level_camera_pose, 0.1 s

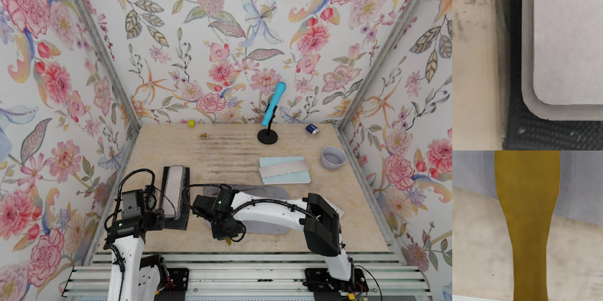R 0 789 256, 3 100 -1, 98 -3 19, 17. L -263 757 310, -2 87 50, 100 0 3, 39. Camera 863, 0 77 64, 100 1 0
R500697314503600499598497519017 L434689327498587550600500503039

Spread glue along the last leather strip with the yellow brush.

R509697315501600500598499518012 L434689327498587550600500503038
